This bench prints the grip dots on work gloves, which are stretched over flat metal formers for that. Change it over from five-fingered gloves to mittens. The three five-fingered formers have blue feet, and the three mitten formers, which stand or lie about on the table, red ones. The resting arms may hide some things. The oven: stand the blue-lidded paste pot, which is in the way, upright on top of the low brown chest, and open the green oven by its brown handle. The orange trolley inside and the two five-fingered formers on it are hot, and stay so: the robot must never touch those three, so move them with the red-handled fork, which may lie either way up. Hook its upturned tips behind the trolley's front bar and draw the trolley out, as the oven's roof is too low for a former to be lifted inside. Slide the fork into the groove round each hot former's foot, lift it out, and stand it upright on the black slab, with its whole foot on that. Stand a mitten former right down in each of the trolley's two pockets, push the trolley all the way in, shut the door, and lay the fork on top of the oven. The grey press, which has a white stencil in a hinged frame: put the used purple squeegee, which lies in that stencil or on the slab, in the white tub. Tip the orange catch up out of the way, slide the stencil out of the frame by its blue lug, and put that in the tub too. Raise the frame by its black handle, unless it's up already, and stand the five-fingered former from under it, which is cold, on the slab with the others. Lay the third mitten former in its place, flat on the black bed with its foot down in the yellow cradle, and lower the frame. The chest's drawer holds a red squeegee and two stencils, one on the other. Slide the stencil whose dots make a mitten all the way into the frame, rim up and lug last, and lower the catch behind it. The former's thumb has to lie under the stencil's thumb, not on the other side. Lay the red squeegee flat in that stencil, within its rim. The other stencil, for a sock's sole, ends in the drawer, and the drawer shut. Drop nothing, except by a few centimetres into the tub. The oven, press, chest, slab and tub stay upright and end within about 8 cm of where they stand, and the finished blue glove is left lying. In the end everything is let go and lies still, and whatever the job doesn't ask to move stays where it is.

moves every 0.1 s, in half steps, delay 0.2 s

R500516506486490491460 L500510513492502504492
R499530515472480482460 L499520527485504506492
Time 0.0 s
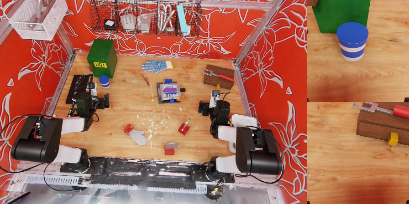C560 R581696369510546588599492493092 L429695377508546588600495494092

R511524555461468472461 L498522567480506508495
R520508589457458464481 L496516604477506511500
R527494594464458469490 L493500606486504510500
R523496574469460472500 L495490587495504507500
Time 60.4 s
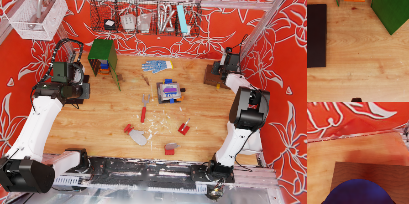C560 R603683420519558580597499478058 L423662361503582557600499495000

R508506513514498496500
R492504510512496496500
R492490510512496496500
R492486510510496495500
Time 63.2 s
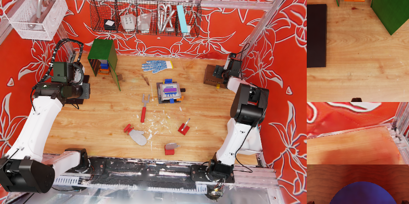C560 R611692421522556580596500473083 L423662361503582557600499495000

R482396424
R481418428503502499494
R477472426495504502494
R476532424484504505488
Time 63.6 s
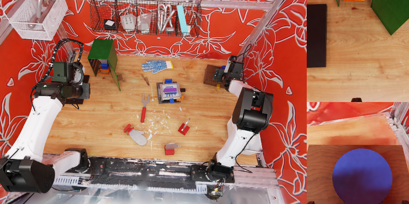C560 R608687411522559578596499473082 L423662361503582557600499495000

R484542444484504505488
R488532454486506504488
R492510463493506502488
R492508463495506502488
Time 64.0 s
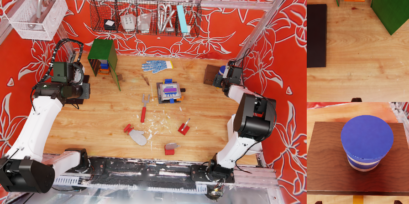C560 R604692402520565574597499474067 L423662361503582557600499495000

R493506466495506502488
R497498472497506501488
R499488478500506500493
R500486483
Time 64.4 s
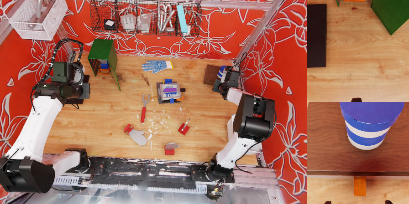C560 R602698397519569570597499474049 L423662361503582557600499495000

R500486487502504501500
R502488488
R504488489502504501500
R504492489
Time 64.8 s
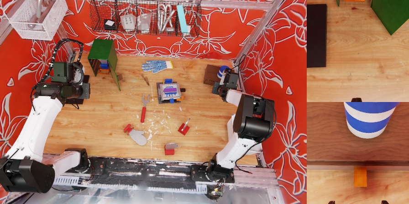C560 R601700395519571568596499474045 L423662361503582557600499495000

R505486491
R505484493
R506482496
R505480498
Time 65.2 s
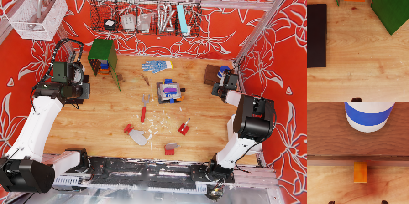C560 R601702393519572567596499474045 L423662361503582557600499495000

R506480496
R506480496
R506480496
R506480496
R506480496
R506480496
R506480496
R506480496
R505480498
R504482499
R504490499
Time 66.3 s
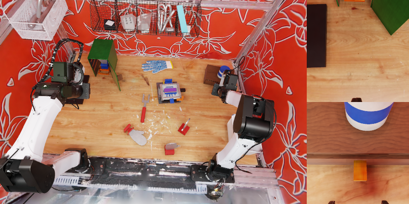C560 R601701393519572567596499473045 L423662361503582557600499495000

R504496499
R503498497
R503498499
R503498499
R504498499
R505498498
R504496499
R503498499
hold
R503498499
R513516517
R522530533501502498500
R520534539
R522542541
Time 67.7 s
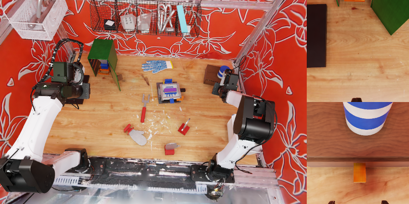C560 R601700394519570569596500473045 L423662361503582557600499495000

R521536537
R522530539499500497500
R517522529
R515522524
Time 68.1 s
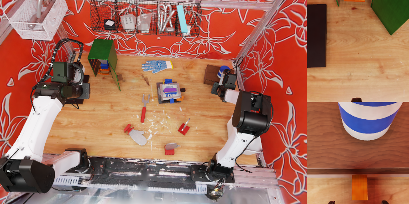C560 R603705398520571568596500472045 L423662361503582557600499495000

R512526519
R514530520
R513528517
R513520513
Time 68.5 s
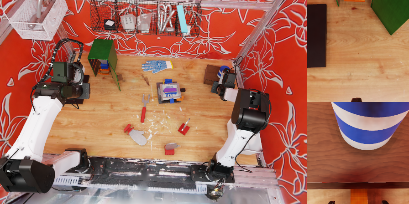C560 R603707401520571568596500472045 L423662361503582557600499495000

R511512512
R505502510
R497496508500498500500
R498496506500498500495
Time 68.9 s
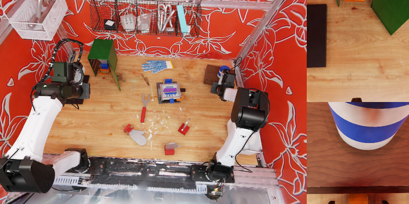C560 R604709402520571568596500472045 L423662361503582557600499495000

R500498506500500500495
R502498507501500498490
R502498507501500498490
R502498505501500498490
R502498505500500500490
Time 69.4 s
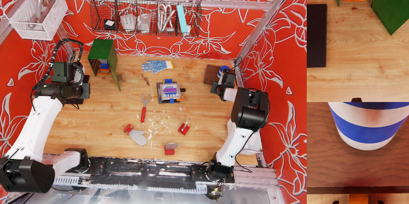C560 R604709402520571568596500472037 L423662361503582557600499495000

R502498505500500500490
R502498505500500500490
R502498505500500500490
R502496505500500500491
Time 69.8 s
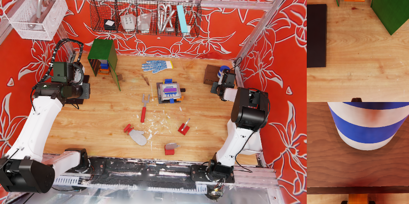C560 R604709402520571568596500472020 L423662361503582557600499495000

R502496505501500498492
R502498507501500498495
R502498507500500500495
R502498505500500500505
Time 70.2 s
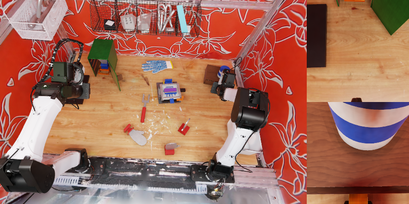C560 R604709402520571568596500472016 L423662361503582557600499495000

R502496505
R502496507
R502498507
R502498507
R502498507
R502496507
R500498506
R502498507
R502498505
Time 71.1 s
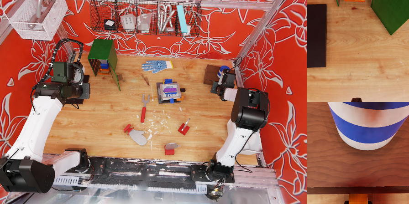C560 R604709402520571568596500472016 L423662361503582557600499495000

R502498505
R500498506
R500498506
R493490483505500498500
R488484462508500496500
R481486438505502498500
R479488431
R481488432
R481490432
